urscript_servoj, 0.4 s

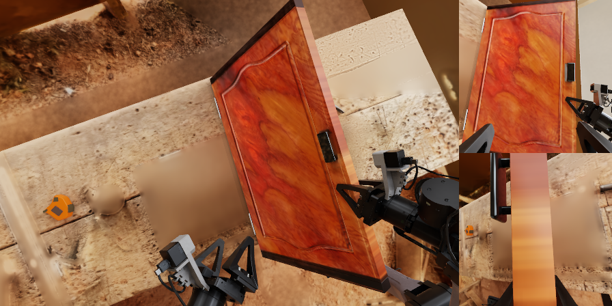R joints 7 93 125 -86 -16 26, 345 -208 365, 52 36 -78, -10 -88 -47, 30. L joints -26 94 129 -69 21 -56, 335 75 431, 54 -65 -54, 5 -62 79, 89. Camera 490 54 917, 2 -7 -100, -33 -94 6
servoj([0.1207, 1.6224, 2.1821, -1.4932, -0.2867, 0.4522]) # right
rq_move(171) # right
servoj([-0.4493, 1.6352, 2.2429, -1.2073, 0.3652, -0.9703]) # left
rq_move(10) # left

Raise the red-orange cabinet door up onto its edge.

servoj([0.2121, 1.7143, 2.2625, -1.4417, -0.1460, 0.4728]) # right
rq_move(183) # right
servoj([-0.4546, 1.6642, 2.2765, -1.1732, 0.3490, -0.9830]) # left
rq_move(7) # left
